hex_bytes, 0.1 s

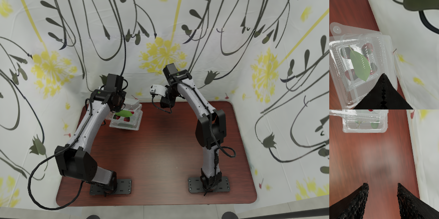R -15 780 550, -36 92 13, 19 -6 98, 44. L -239 734 537, -12 82 57, 36 -50 79, 0. Camera 969, -1 84 55, 100 1 0

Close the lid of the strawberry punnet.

8008008008008008008657D074F831800800800FFA
